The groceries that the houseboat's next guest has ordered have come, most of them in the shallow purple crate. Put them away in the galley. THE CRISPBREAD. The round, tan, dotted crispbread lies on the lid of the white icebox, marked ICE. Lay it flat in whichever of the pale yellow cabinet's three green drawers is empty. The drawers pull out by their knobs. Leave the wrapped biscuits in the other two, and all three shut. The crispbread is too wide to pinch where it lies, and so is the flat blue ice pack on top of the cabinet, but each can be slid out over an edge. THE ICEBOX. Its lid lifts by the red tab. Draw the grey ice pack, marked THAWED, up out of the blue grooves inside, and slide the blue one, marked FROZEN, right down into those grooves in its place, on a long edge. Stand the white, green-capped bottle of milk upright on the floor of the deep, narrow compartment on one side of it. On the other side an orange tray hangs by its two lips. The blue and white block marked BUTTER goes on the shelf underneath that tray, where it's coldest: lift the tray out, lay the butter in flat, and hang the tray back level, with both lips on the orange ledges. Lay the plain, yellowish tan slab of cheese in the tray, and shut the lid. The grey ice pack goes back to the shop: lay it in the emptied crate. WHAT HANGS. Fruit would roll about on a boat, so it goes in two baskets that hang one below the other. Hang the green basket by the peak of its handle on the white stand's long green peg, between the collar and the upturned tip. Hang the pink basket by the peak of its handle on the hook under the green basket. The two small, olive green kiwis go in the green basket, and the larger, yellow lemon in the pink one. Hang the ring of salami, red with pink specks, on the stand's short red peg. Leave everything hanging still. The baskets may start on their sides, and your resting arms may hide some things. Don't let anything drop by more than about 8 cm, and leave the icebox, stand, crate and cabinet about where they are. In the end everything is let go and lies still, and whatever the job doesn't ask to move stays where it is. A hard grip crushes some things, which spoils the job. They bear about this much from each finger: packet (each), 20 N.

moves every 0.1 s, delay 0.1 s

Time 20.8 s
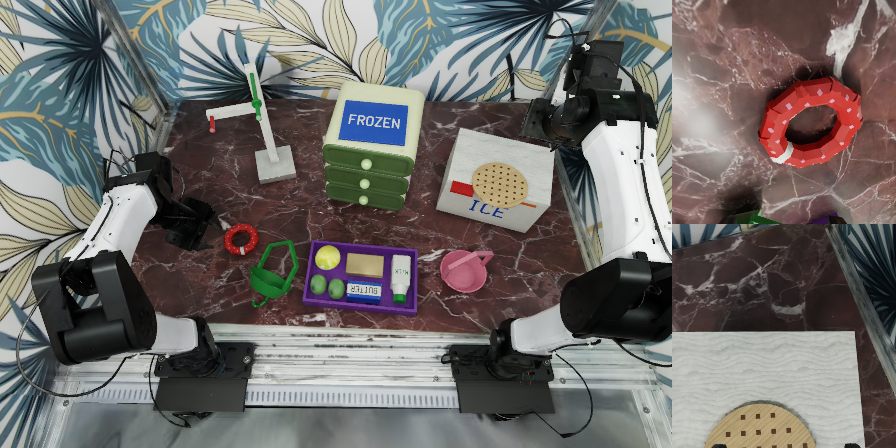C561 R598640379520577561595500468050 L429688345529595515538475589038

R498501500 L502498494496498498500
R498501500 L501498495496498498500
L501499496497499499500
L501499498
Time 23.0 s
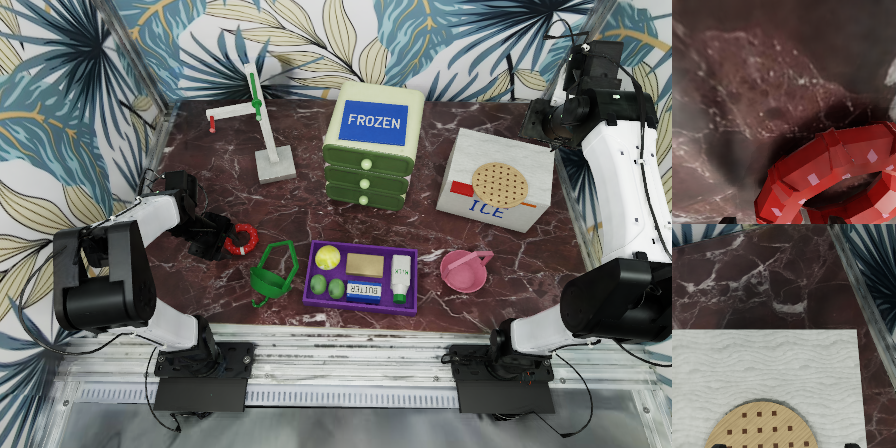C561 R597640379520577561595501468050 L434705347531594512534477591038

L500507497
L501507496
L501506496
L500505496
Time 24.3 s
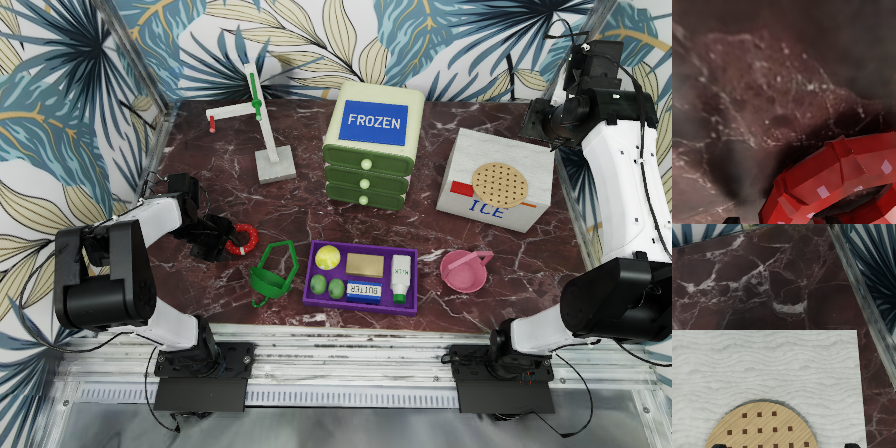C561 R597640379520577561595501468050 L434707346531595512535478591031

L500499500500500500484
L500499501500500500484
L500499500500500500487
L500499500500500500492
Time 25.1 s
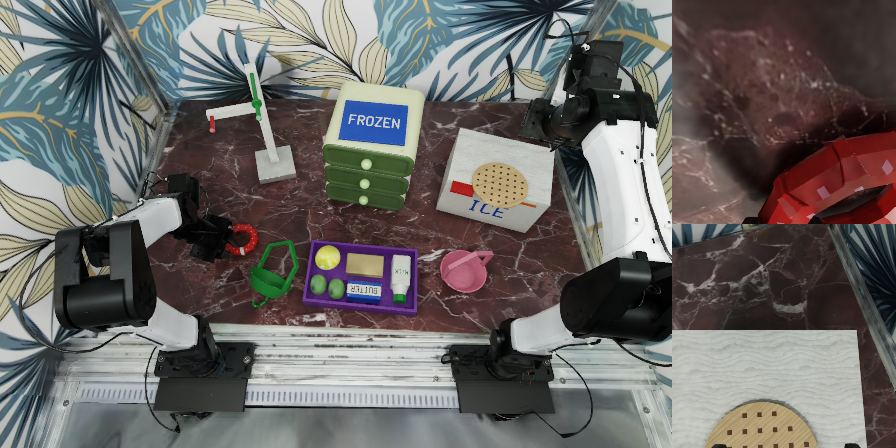C561 R597640379520577561595501468050 L434705344530595509535481592019

L493447513511507510490
L492452521518510515490
L490461524520512517490
L489468526522514520490
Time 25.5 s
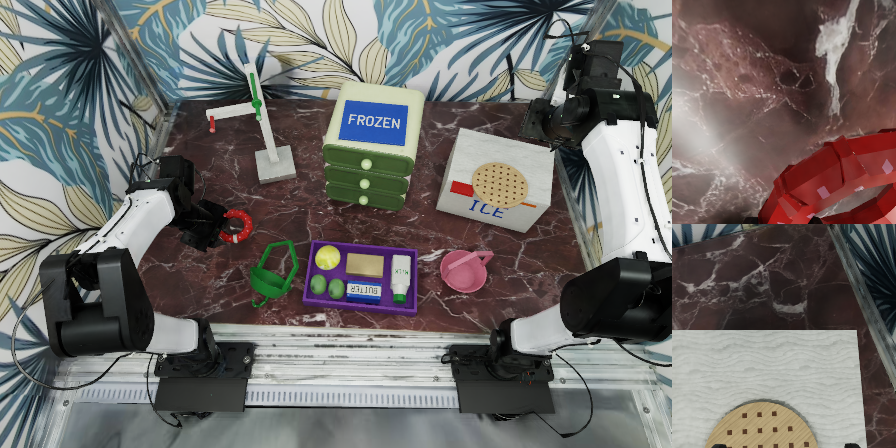C561 R597640379520577561595501468050 L433693348522596518543474587019

L487468531525515522490
L487464536529516523490
L487461539531517524490
L488461539531517524490
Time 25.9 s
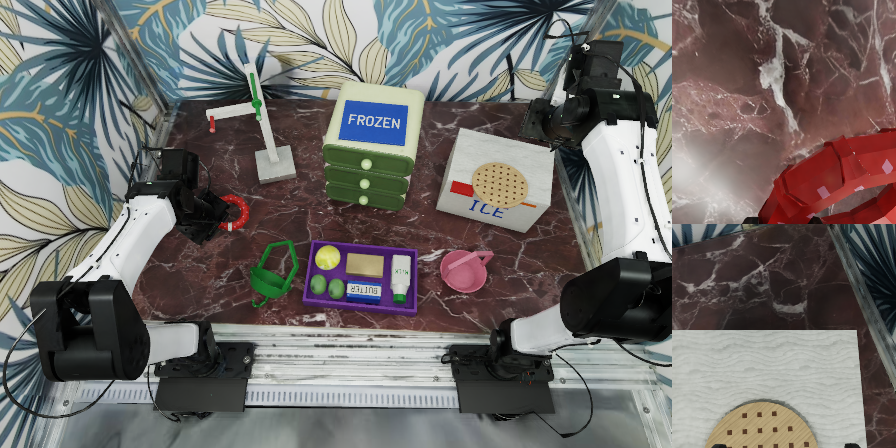C561 R597640379520577561595501468050 L431684355507592538562466571019

L489462538531517525490
L489461537531517525490
L490458538532517525490
L491454539534517525490
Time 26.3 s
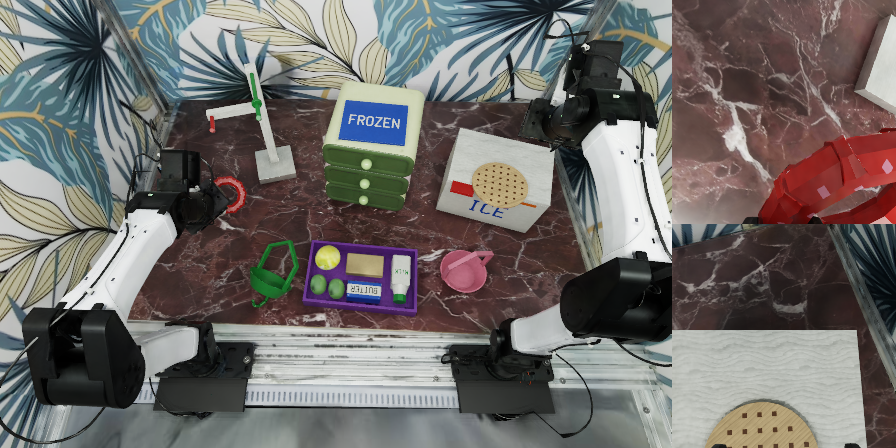C561 R597640379520577561595501468050 L429678361498583556578466553019

L492451540535518525490
L493448539536518526490
L494444539537518526490
L494442538538517526490
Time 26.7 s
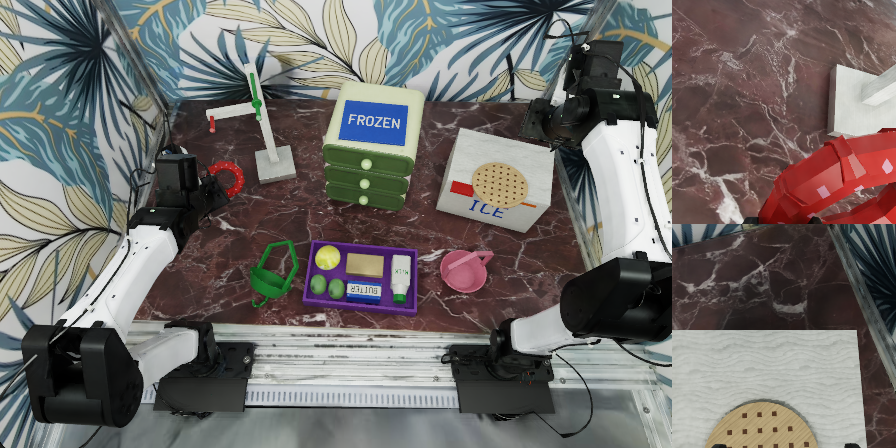C561 R597640379520577561595501468050 L428672368494566575592474530019

L494440536538517525490
L493441533536516523490
L494443530535516522490
L495455524528512517490
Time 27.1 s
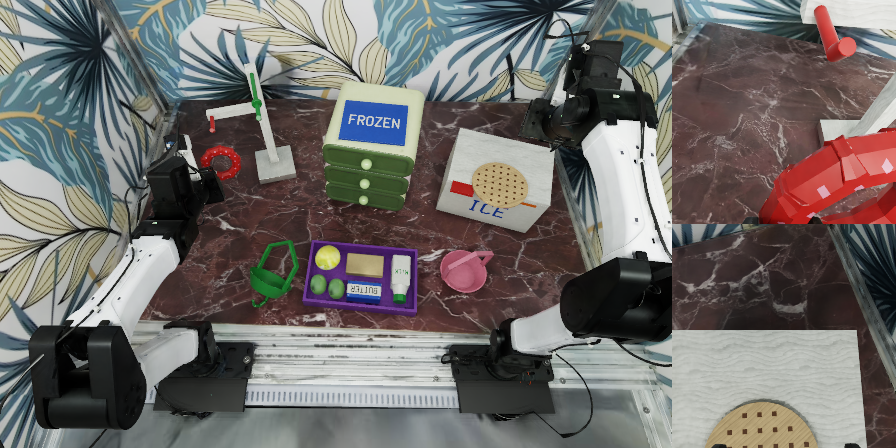C561 R597640379520577561595501468050 L425664377496542591599490509019

L496468518521509513490
L498471512516506508490
L499472509514504505490
L500473507512503503490
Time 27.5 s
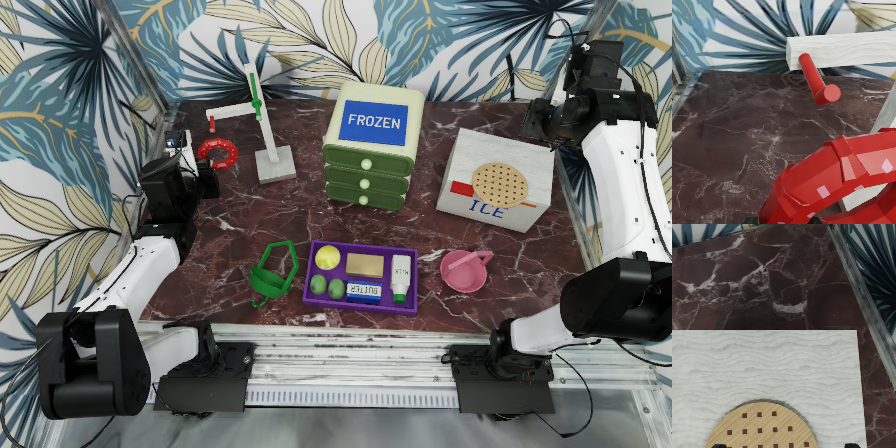C561 R597640379520577561595501468050 L424662380498534594600498503019

L500475506511503503490
L500477505510502502490
L500477505510502502490
L499478505510502502490
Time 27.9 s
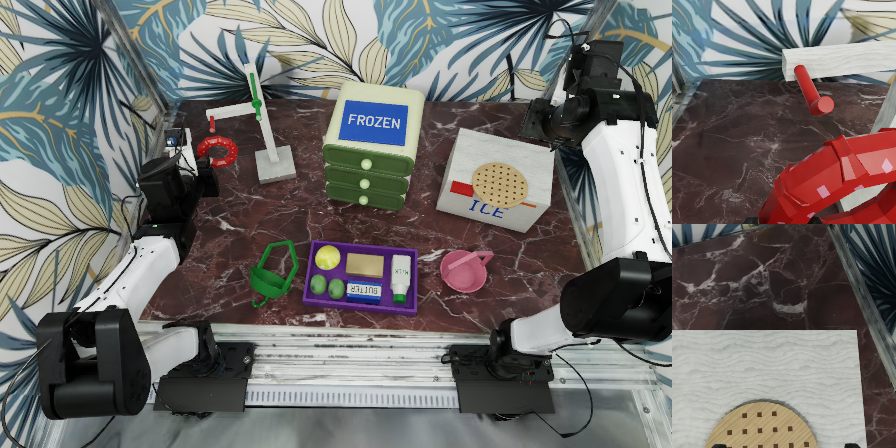C561 R597640379520577561595501468050 L424660381499532595600499502019

L499481504508501501490
L500486503506501501490
L501491501504500500490
L501494500
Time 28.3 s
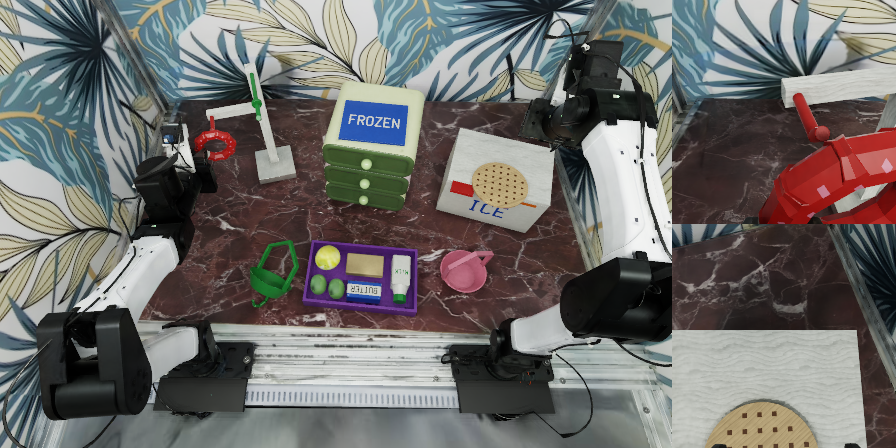C561 R597640379520577561595501468050 L424656382500525597600500500019

L500497500
hold
hold
hold
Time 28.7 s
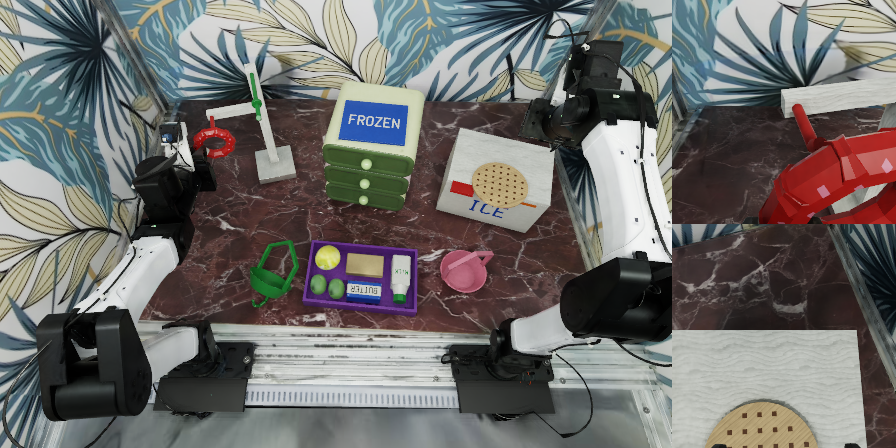C561 R597640379520577561595501468050 L424655382500524597600500500019

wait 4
L497501509500501502490
L495500519500501503490
L492500528500501504490
L490496533501501505490
L489492532503502506490
L490493530504502505490
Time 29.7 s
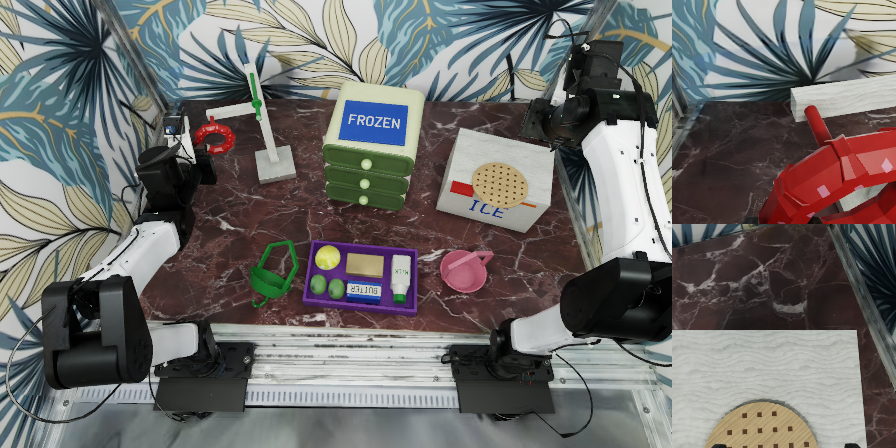C561 R597640379520577561595501468050 L421659389499528596600502501019

L493498522503502504490
L497503515503502503490
L499507508502502502490
L499510505
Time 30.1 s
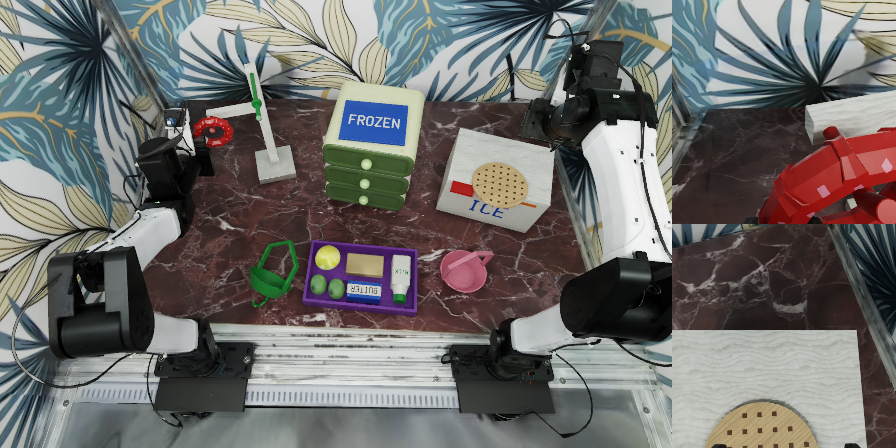C561 R597640379520577561595501468050 L419660395498526596600504500019

L499510503
L499510502
L500506502
L499505501
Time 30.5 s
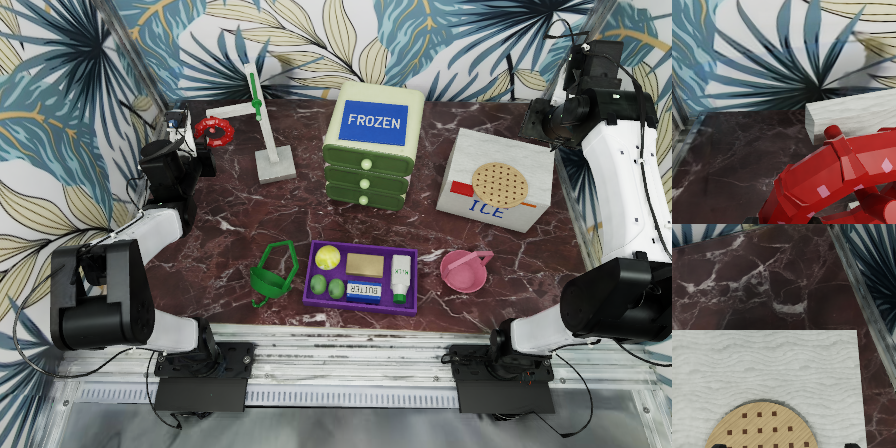C561 R597640379520577561595501468050 L419661395499525597600505500019

L499506501
L500506501
L500507501
L500505500
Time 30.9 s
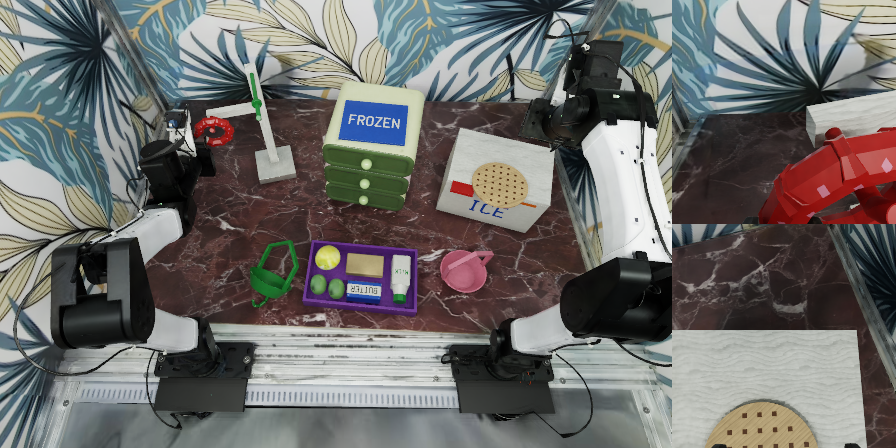C561 R597640379520577561595501468050 L419662396499525597600505500019

L500502500
L500503499
L500502500
L500502500
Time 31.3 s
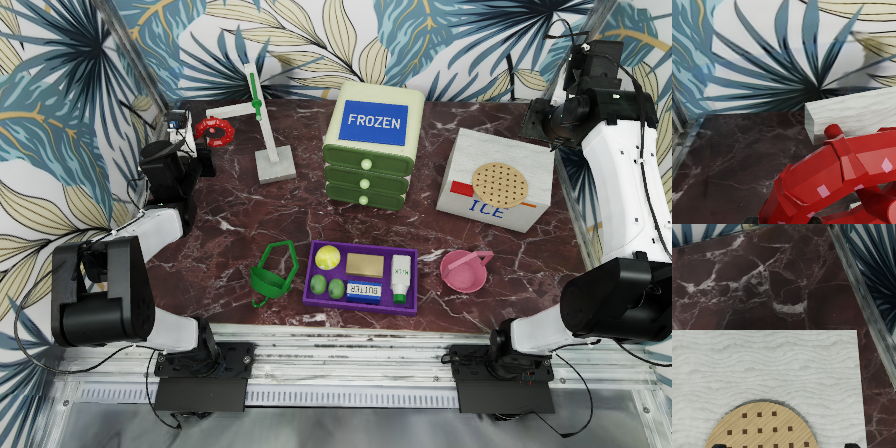C561 R597640379520577561595501468050 L419662396499524597600506499019

L500502500
L500502500
L500502500
L500502500
L500502500
L500502500
L500502500498499500515
L500502500498499500515
L500502500498499500512
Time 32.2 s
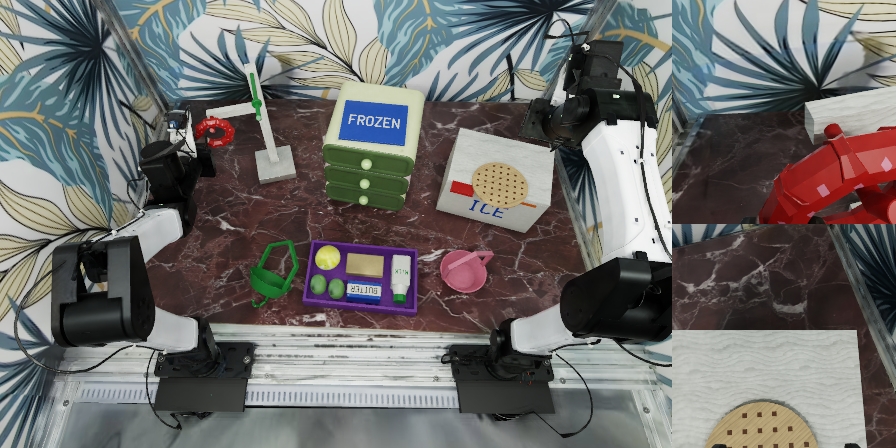C561 R597640379520577561595501468050 L419662395499525597600506499032

hold
hold
L499497501
L500498492499500500500
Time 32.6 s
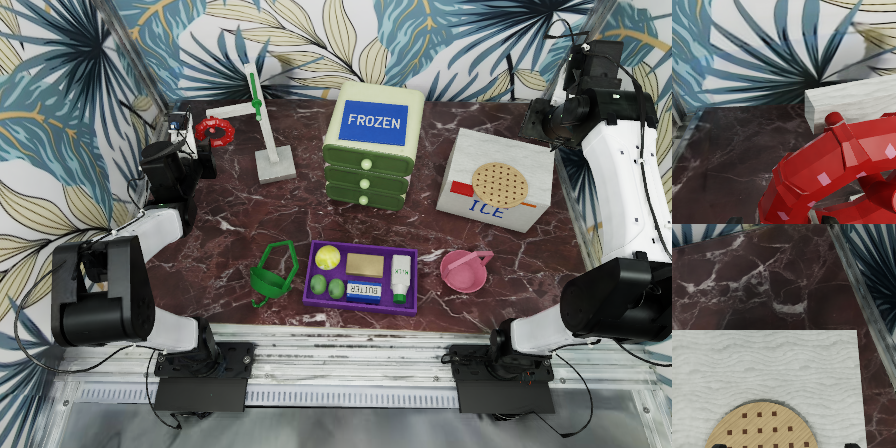C561 R597640379520577561595501468050 L419664395499527596600505499032

L501499482498501500500
L506499464495504499500
L511501449493506499500
L518513443486513498500
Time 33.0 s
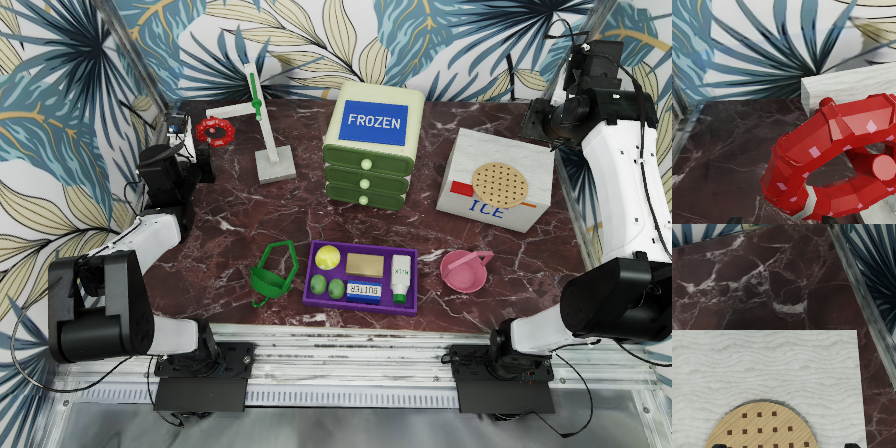C561 R597640379520577561595501468050 L420661387500529596600505498032

L526527444479519497500
L533540444471526496500
L539548439465530495500
L540543437465532495500
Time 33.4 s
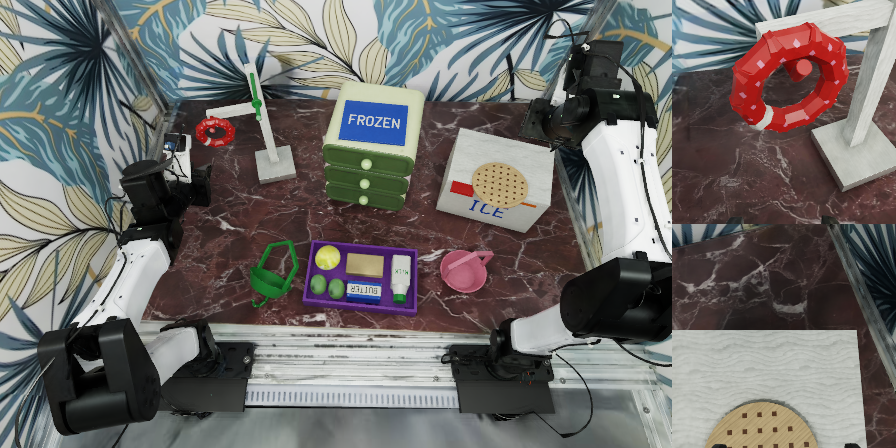C561 R597640379520577561595501468050 L424665374514543589599503483032

L540533438468532494500
L539528438469532494500
L539527438470532494500
L537526439470531494500
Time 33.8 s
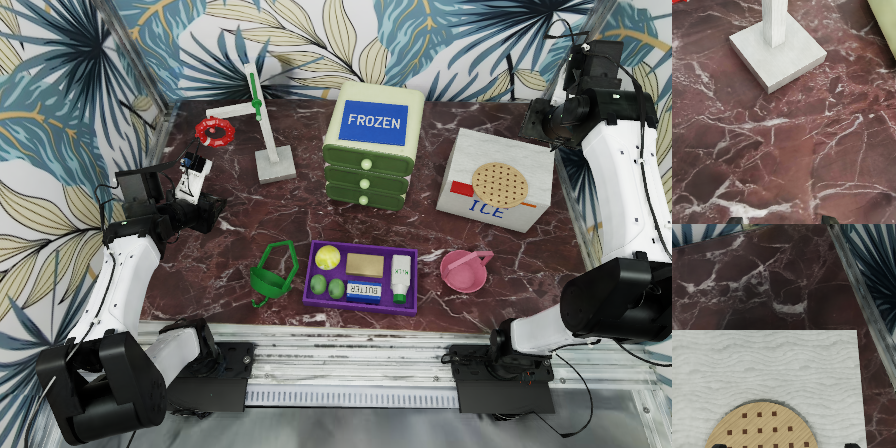C561 R597640379520577561595501468050 L434675357538570561589491455032

L536525441470530494500
L533521448474526494500
L530516456478523494500
L523510467484516494500
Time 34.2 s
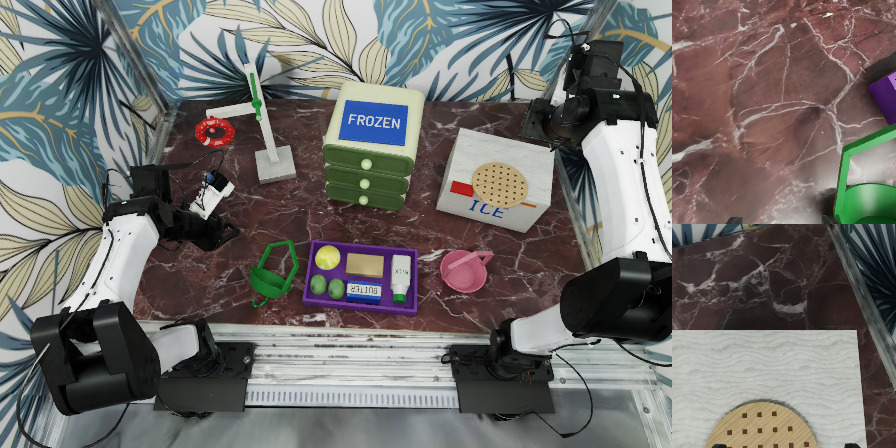C561 R597640379520577561595501468050 L441683344551581529575475439032

L518505477489512494500
L514500485494507495500
L511498490496505495500
L509496492498503495500
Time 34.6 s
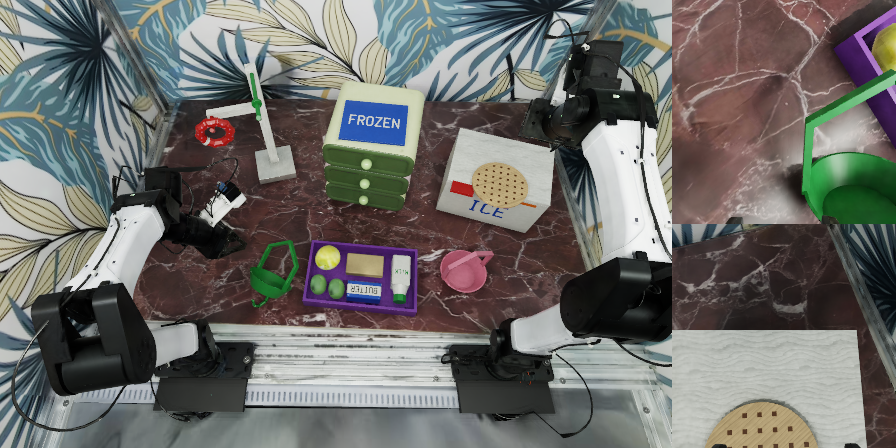C561 R597640379520577561595501468050 L444685340553583518570469435032

L508496493498502495500
L508496493498502495500
L508496493498502495500
L507496494498502496500
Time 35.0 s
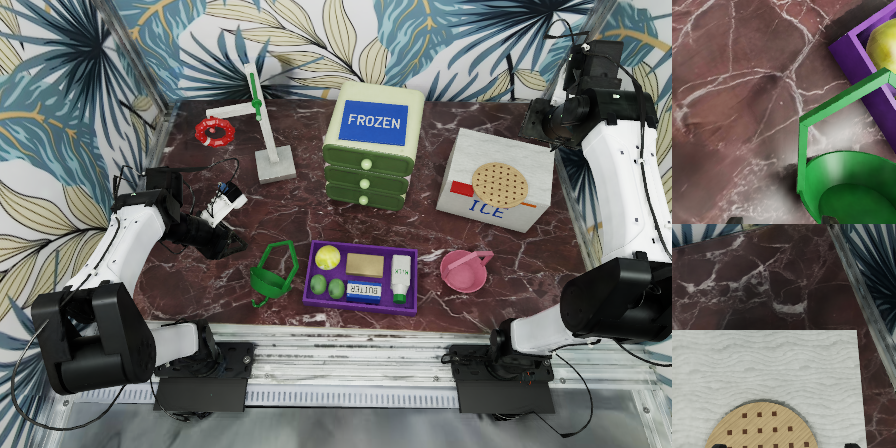C561 R597640379520577561595501468050 L444685339554582517569468435032

L505497496499501497500
L503498498
L502499499
hold
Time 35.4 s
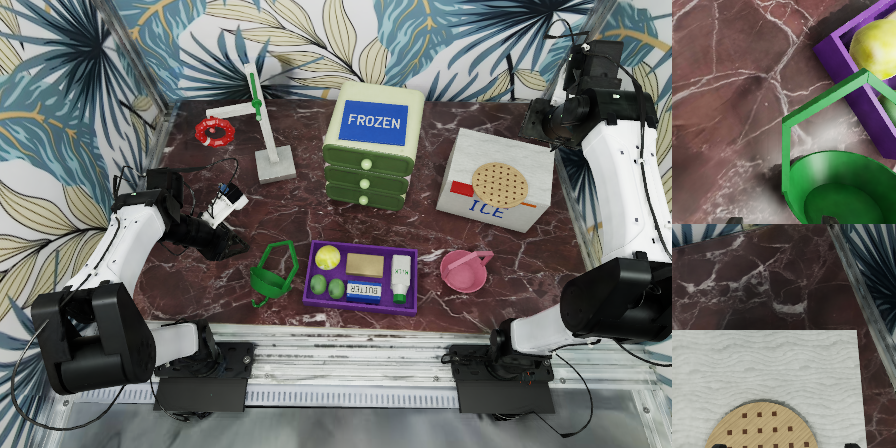C561 R597640379520577561595501468050 L446684338557581515567465435032

hold
hold
hold
L507510510503498501500
L515521520506497501500
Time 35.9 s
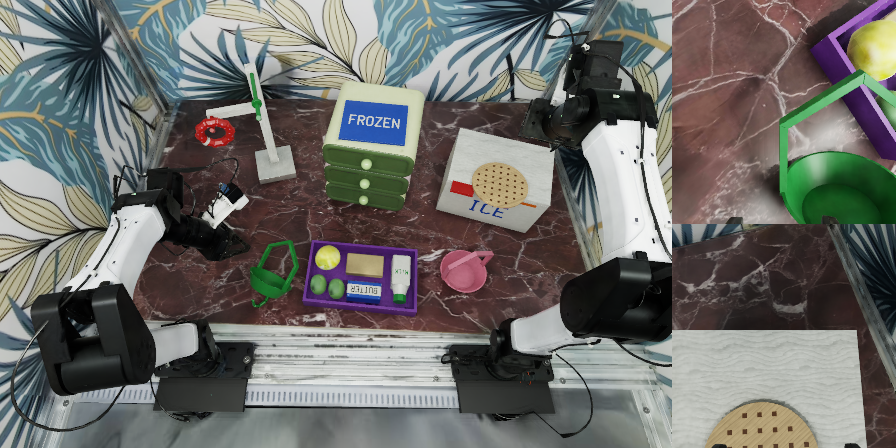C561 R597640379520577561595501468050 L446684338557581515567465434032

L519529519505497501500
L518532516503496501500
L513531514501496502500
L512530512501496502500
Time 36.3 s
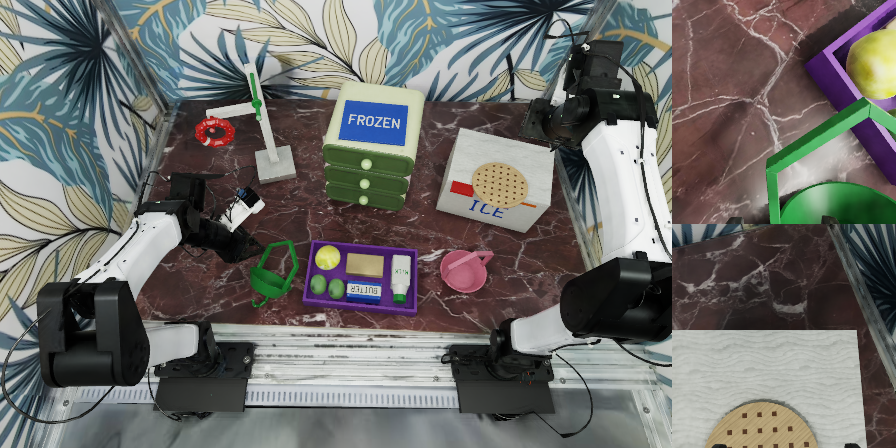C561 R597640379520577561595501468050 L454692340559579516564466431032

L508527508499496503500
L505524503498497503500
L501517503499497503500
L497513503499497503500
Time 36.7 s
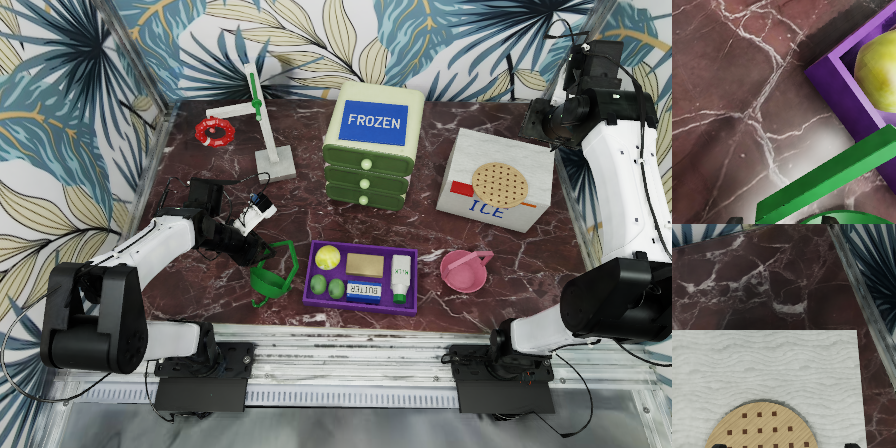C561 R597640379520577561595501468050 L458697340559579515564465431032

L496510502499497503500
L495510501499497503500
L495509501499497503500
L495509501499497503500
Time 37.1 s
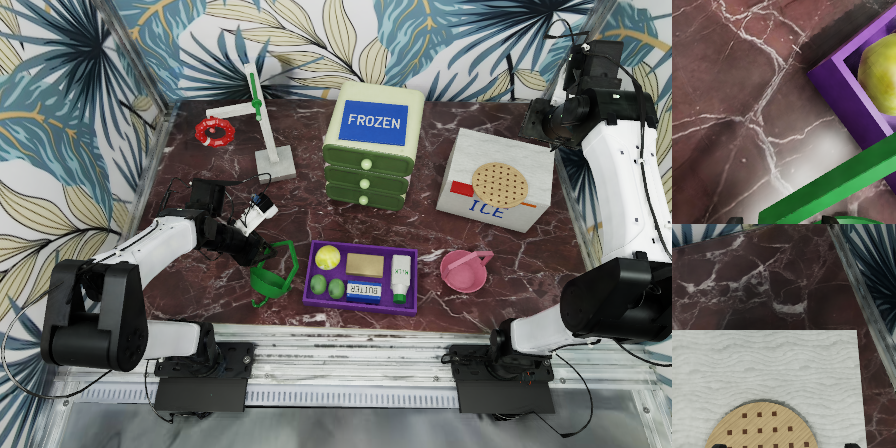C561 R597640379520577561595501468050 L458698341559580516564466432032

L496508500498497502500
L497506500
L498503500
hold
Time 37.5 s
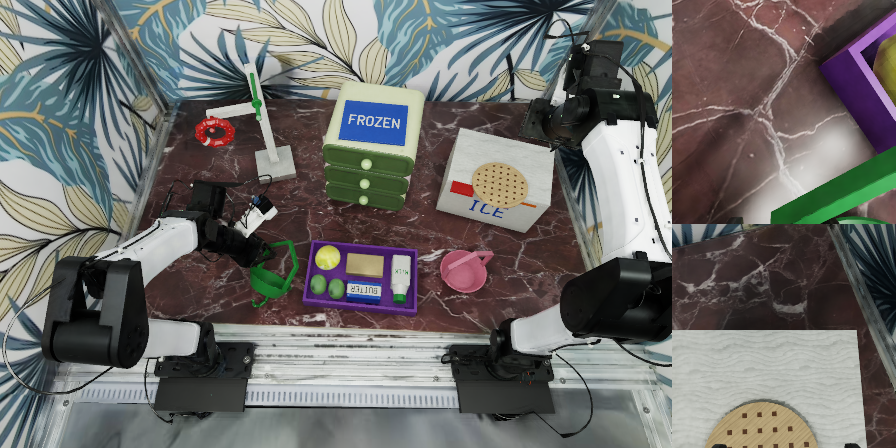C561 R597640379520577561595501468050 L457700341557581516566466433032

hold
hold
L500500500500500500492
L501500500500501500492
L501500499500501500484
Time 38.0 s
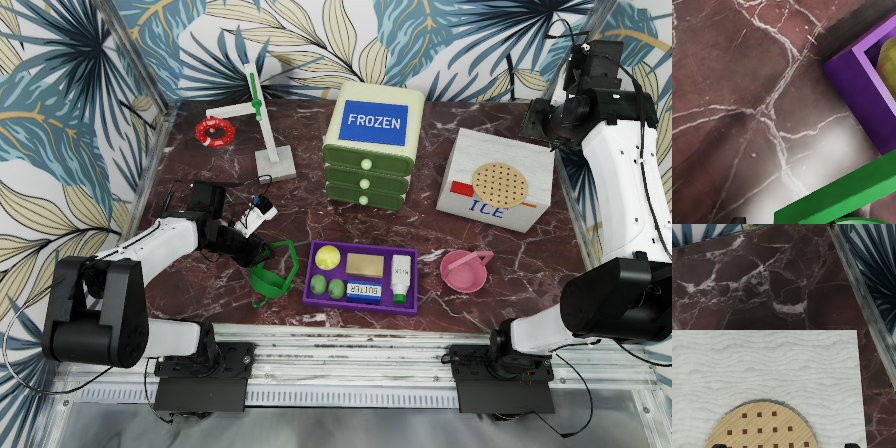C561 R597640379520577561595501468050 L457700341557581516567466434025

L500499500500500500484
L500499500500500500487
L500499500500500500491
L500499500500500500493
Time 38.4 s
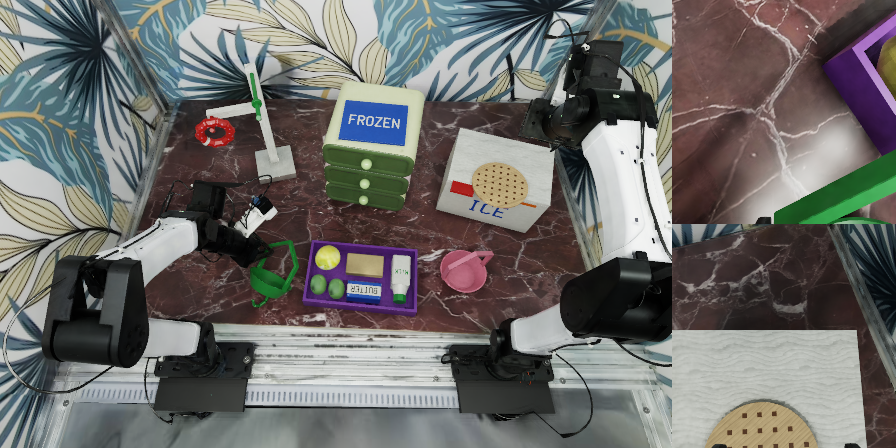C561 R597640379520577561595501468050 L457700341557581516567466434006

L500499500500500500494
L500499500500500500495
L500499500500500500495
L499486496498499500494
L498473491495498501494
L497454502502493501494
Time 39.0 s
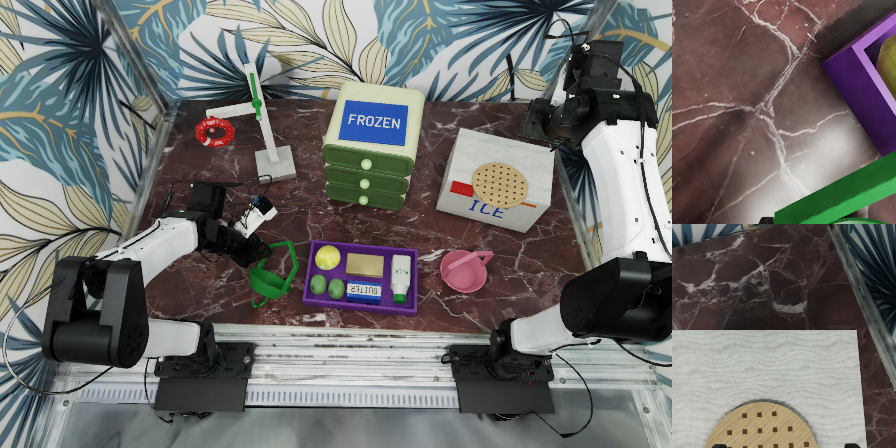C561 R597640379520577561595501468050 L457698339556582514567465435006

L497441515510488501494
L495444521516482500494
L494452524519479500494
L492457525521475500494
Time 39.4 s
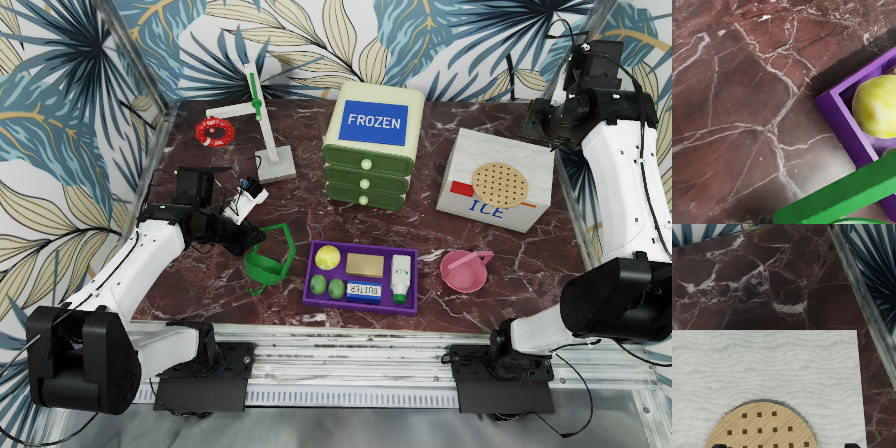C561 R597640379520577561595501468050 L456683344553579531574474438006

L490457529525472500494
L489456530527471500494
L487454531528470500494
L486450533530469499494
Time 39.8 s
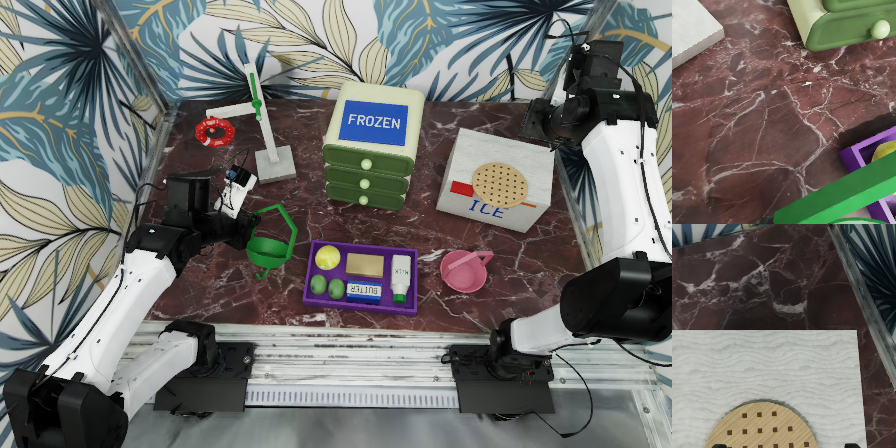C561 R597640379520577561595501468050 L454670350540568561588490454006

L484448532531468498494
L483445531533468498494
L482441530534468497494
L482438528535468496494
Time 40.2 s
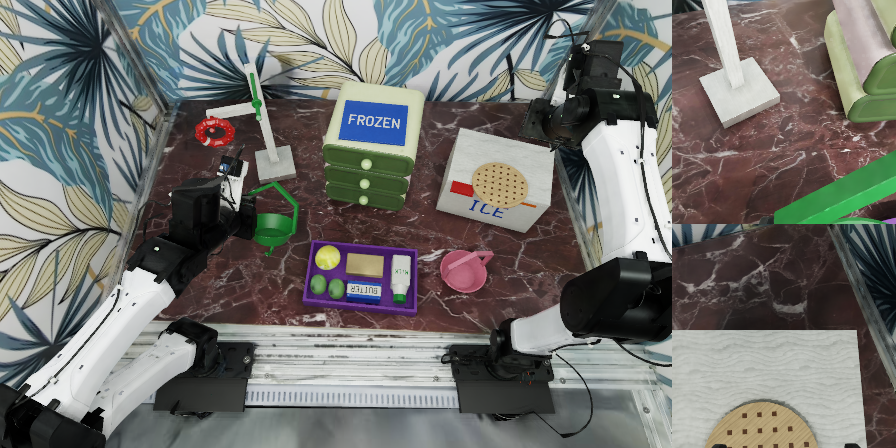C561 R597640379520577561595501468050 L453659356522550584597501474006

L482435526535468495494
L483435524535469494494
L483434521535469494494
L484442518532471494494
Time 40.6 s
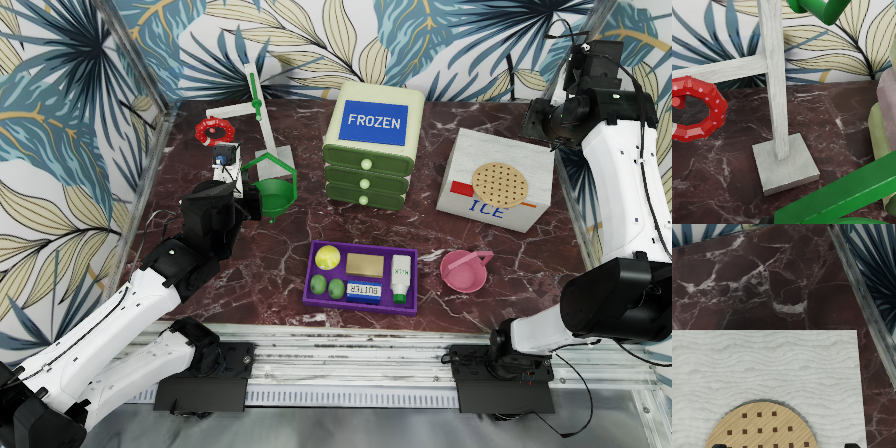C561 R597640379520577561595501468050 L452645363501524597600504498006

L485446514530474495494
L489460511523480496494
L493469507517486497494
L495476503512491497494
